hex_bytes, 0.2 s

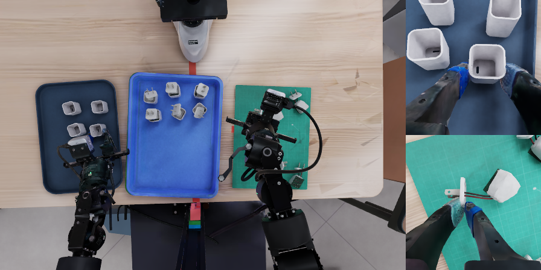R 159 667 29, 18 91 38, 95 -6 -31, 4. L -271 699 -11, -17 59 79, 98 -1 22, 31. Camera 724, 2 100 -3, 100 -2 0

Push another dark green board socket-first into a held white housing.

8436A06A4A326EB8D2FFF84080C7C8800800800FFF
